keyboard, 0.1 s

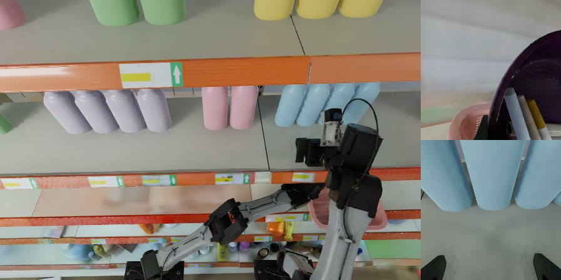R 276 579 386, -1 56 83, 100 2 0, 92. L 377 810 494, 35 9 93, 92 -23 -32, 7. Camera 984, -2 82 57, 100 3 0

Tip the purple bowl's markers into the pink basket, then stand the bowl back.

L> d2 f1 w2 i3 e1 j2 x7
